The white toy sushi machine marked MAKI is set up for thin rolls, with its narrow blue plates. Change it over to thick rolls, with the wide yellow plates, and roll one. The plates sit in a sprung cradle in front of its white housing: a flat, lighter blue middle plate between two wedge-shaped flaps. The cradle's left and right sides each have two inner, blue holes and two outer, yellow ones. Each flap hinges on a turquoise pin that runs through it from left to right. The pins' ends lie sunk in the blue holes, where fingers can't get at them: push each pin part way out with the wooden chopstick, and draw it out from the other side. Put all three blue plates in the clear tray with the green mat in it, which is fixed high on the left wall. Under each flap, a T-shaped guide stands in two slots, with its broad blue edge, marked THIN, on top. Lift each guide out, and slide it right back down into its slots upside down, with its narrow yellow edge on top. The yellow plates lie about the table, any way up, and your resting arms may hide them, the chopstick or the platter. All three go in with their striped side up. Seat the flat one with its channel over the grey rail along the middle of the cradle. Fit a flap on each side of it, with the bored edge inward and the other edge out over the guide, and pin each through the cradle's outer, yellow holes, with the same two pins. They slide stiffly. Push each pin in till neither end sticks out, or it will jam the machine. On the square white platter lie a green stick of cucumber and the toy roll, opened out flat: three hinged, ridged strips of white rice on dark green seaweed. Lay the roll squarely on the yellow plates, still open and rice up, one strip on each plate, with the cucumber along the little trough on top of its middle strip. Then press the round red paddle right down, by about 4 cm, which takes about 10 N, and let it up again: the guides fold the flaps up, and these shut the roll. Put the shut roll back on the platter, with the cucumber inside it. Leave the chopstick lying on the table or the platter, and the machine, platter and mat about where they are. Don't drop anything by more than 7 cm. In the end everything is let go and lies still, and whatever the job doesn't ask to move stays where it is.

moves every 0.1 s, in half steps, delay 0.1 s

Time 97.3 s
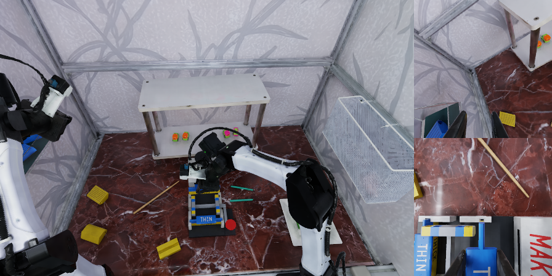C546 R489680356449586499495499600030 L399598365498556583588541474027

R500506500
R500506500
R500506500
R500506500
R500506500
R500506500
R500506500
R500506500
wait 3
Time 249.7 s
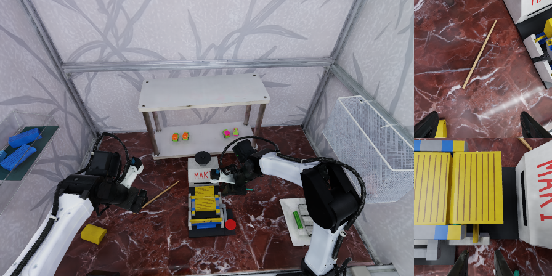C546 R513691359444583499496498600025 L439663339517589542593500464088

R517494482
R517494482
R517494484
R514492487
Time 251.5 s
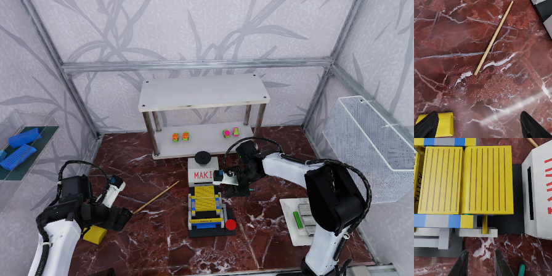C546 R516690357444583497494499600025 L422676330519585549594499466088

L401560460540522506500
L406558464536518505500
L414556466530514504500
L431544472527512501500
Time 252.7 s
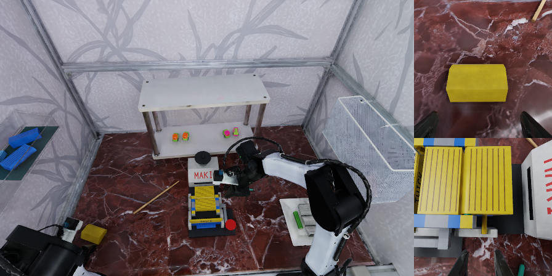C546 R516690357444583497494499600025 L391699314519574564596500472088

L501482511510500494500
L504486507508500494500
L507492504504500493500
L508496500
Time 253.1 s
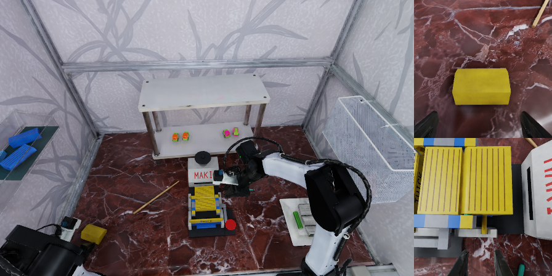C546 R516690357444583497494499600025 L390697315519572567596501472088

L506498500
hold
hold
hold
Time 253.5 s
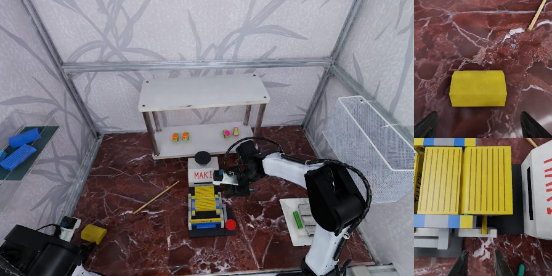C546 R516690357444583497494499600025 L391697315521571567596498471088

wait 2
L497506503500500502500
L494510507501500504500
L494514509
L493518511501496504500
L496524517
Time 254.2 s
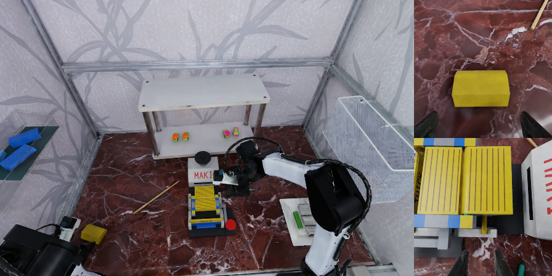C546 R516690357444583497494499600025 L390697315520571568596500471088

L499528520500494502500
L500530523
L501528521
L499526518
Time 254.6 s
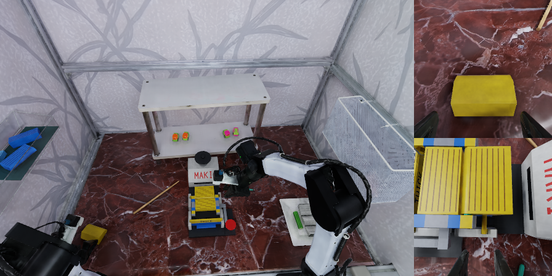C546 R516690357444583497494499600025 L391700318519571568596501472088

L498520514
L502518509500496500500
L507518506
L511520507499498498500
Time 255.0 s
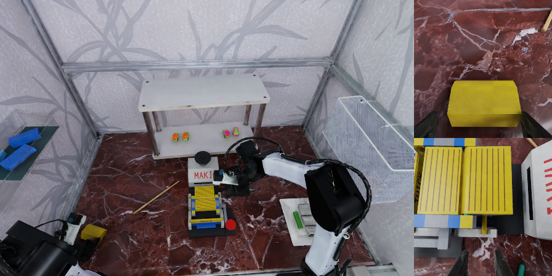C546 R516690357444583497494499600025 L391702320519571568596500473088

L515520508497500497500
L511518505
L508514502
L504512499
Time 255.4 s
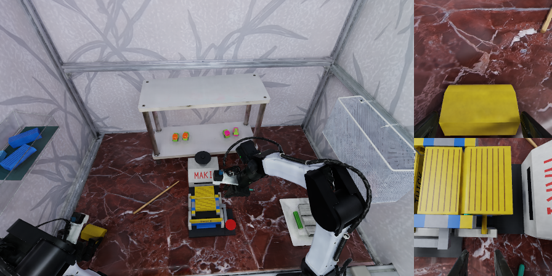C546 R516690357444583497494499600025 L392704322521571568596499472088

L504512499
L505512497
L505512497
L505510497
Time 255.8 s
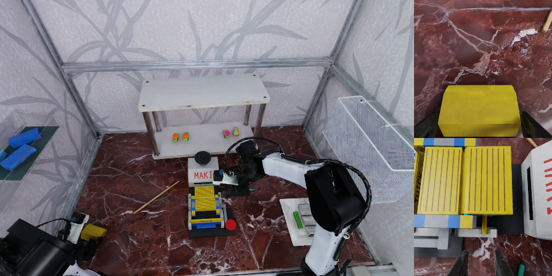C546 R516690357444583497494499600025 L393704322521571568596499472088

L500506498
L498504500
L497502497
L499502498
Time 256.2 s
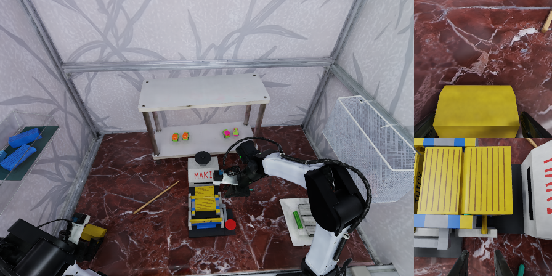C546 R516690357444583497494499600025 L393705322520571568596498473088

hold
L500502498500500500478
L500502498500500500478
L500500498500500500488
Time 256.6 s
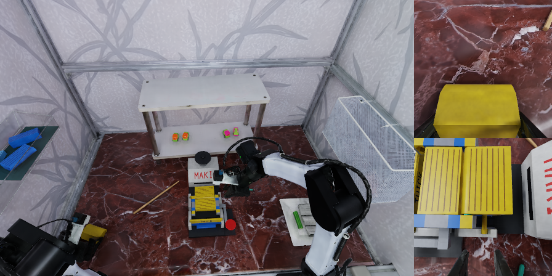C546 R516690357444583497494499600025 L393705322520571567596499473077

L500500498500500500491
L500500498500500500491
L502500499500500498491
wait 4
R494466499492508515505 L511474497499502496490
R486434497484516529505 L520450493497502489490
R483376502479528550512 L516428502501504496490
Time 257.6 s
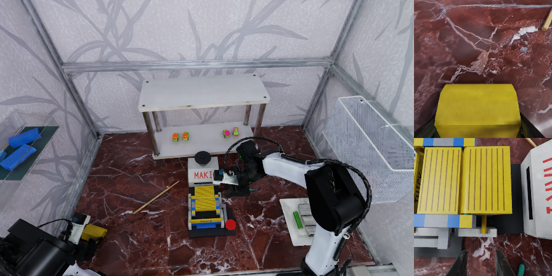C546 R516690357444583497495500600027 L393705322520571567596498473076

R480328505477534566510 L498414514508506508490
R481298512481538574515 L517418531522514518490
R482290516483536576510 L546424545532524520490
R482312516487532569513 L587418563546538528490
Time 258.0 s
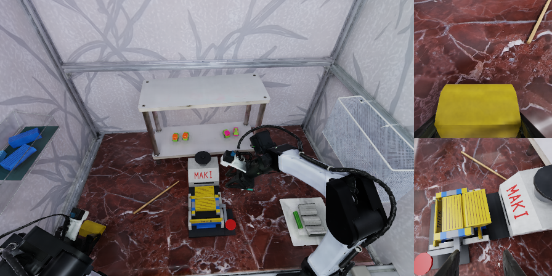C546 R516668360423564506515509599046 L396695322520571568595503469076

R485334517491528562508 L613412576556546531490
R478372513494520550508 L626398588565550537490
R474396512498514541500 L624386596572552541490
R456438511501506527500 L628378596576554542490
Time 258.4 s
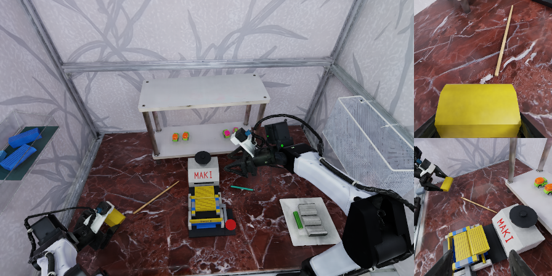C546 R515648363412544517526517595057 L413687330527561574583524450076

R441466512504502517500 L628374596579552545490
R437488505504498509500 L629374595579550545490
R443504506503498505500 L632376591580550543490
R466508512 L632378589580550541490
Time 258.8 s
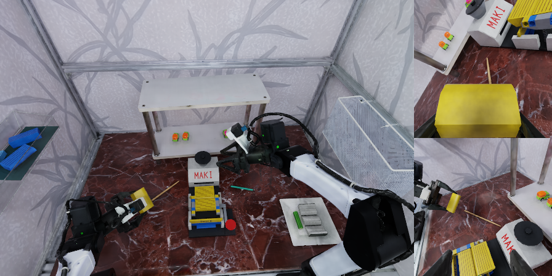C546 R509642364408535518526520594059 L439675341548545576550556435076

R482500512 L636370590585554540490
R489492510 L636352598591556540490
R490490508505500503500 L640346599594558536490
R492490506 L635348594591556531490
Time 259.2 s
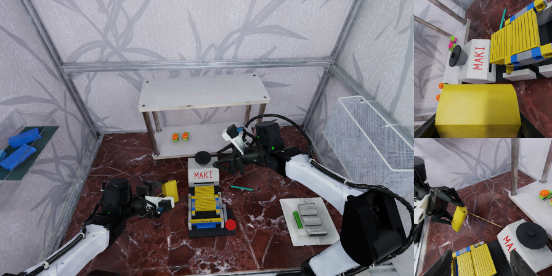C546 R506644364408536517526522594059 L463672349566542562514574435076

R490490506 L629360584584552526490
R493492504 L610374569574544519490
R493494504 L599384558563538512490
R495494503 L576398542550530506490
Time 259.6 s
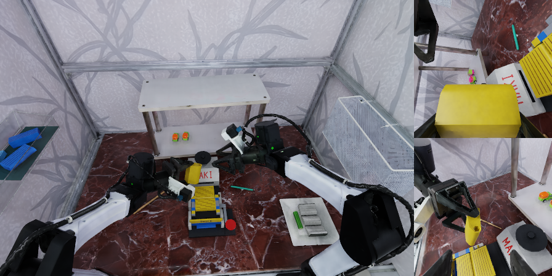C546 R505644365408535518526521594059 L486658362578536551482591463076

R497496503 L561410530539524502490
R500496502 L539426518528516497490
R500496502 L524434510522510493490
R500496502 L517440506518506492490
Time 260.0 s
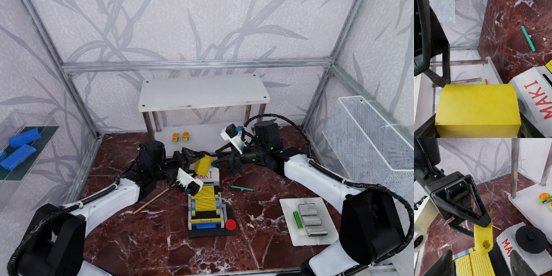C546 R504644365408535518526521594059 L493654367582535546474593476076

R500496500 L515438506519504490490
R500496500 L515438508519504490490
R500496500 L515436508519504490490
R500496500 L513440507519502490490
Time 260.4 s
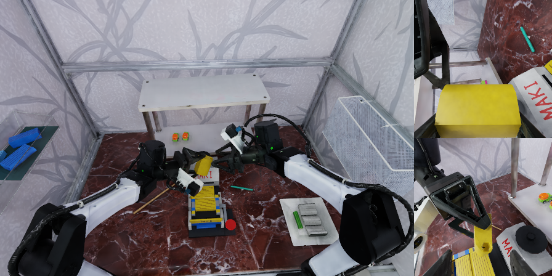C546 R504644365408535518526521594059 L494653366582535545473594477076

L509450506517502492490
L503466503512500495490
L500476502507500496490
L500482500
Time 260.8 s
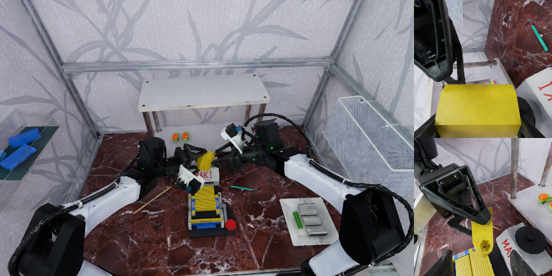C546 R504643365408534518526520594059 L495648368584530546476595482076

L498486500
L498490500
L498496500
hold
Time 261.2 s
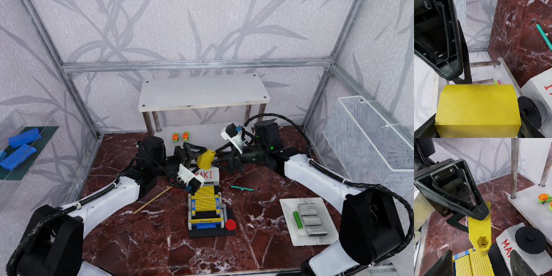C546 R504643365408534518526520594059 L495646367584528546477596485076

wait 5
R494498500501502502500
R487498503505502503500
R483504502505502505500
R481510501
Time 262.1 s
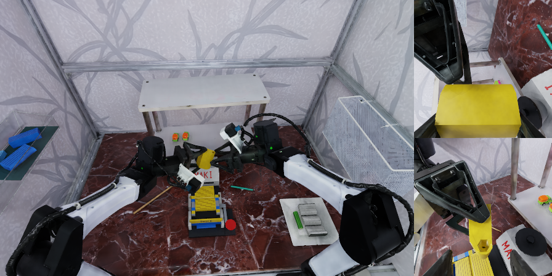C546 R503642365408533519526519595059 L495646367584528546477596485076

R479522501
R476528504
R474532506
R477534509494504499500
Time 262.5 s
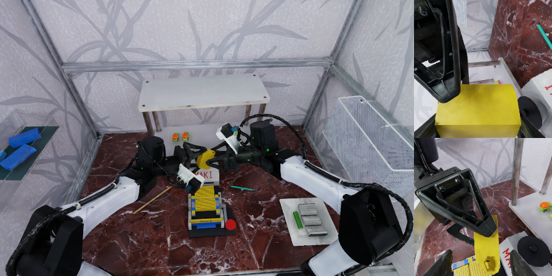C546 R499642365407531519525517595059 L495646367584528546477596485076

R482530508494504499500
R488524507
R488522507
R486520507
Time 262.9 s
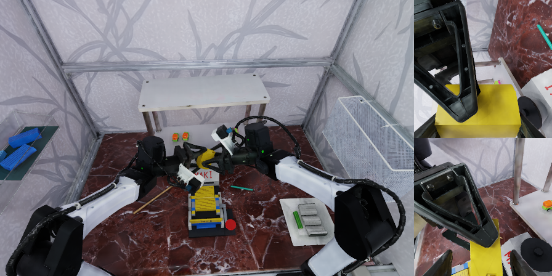C546 R496644366407532519526519595059 L495646367584528546477596485076

R484520506
R486518507
R492514506
R494510507
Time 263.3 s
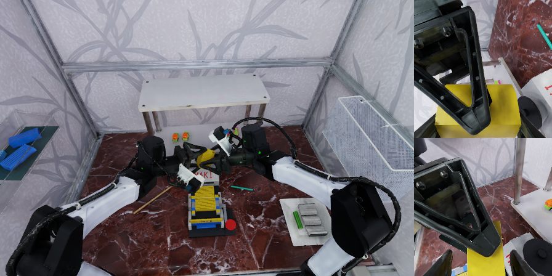C546 R494646366407533519526520594059 L495646367584528546477596485076

R497508505
R497508505
R497508503
R497508503
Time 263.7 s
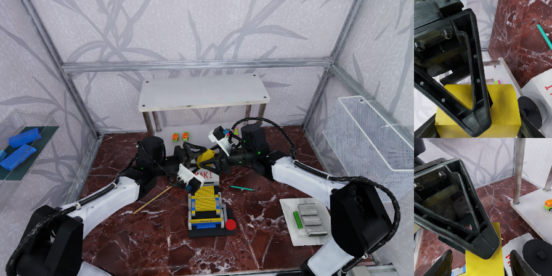C546 R494646366407532520527519594059 L495646367584528546477596485076

R499508504
R500508502
R500506500
R500504500
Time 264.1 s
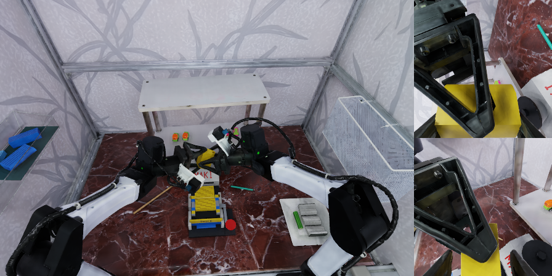C546 R494647367407532520527519594059 L495646367584528546477596485076

R502506499
R500506498
R500506498
R500504498
R500504498
hold
R500502498500500498460
R500500500500500500460
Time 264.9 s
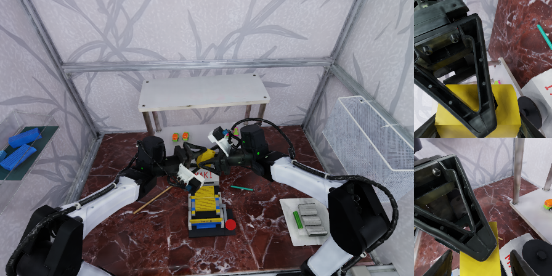C546 R494647367407532520527519594050 L495646367584528546477596485076

R500500500500500500473
R501500502500500498490
R502500500500500498490
R501500502500500498490
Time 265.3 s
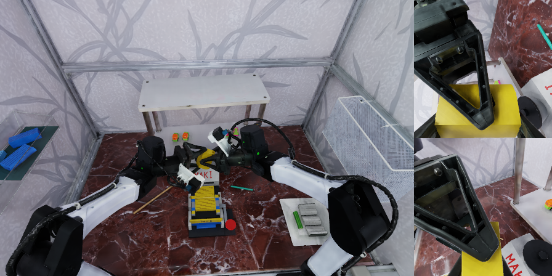C546 R494647366407532520527520594025 L495646367584528546477596485076

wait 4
L500502500500500500514
L500502500500500500514
L500502500500500502511
R500488502
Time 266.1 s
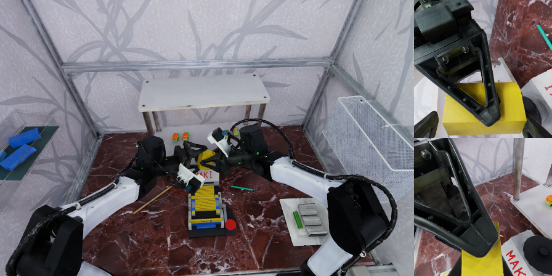C546 R494649366408534519528521594025 L495646367584528546477596484088

R500488502
R500486502
R498488500
R498488500
R498488500 L477496486498500501500
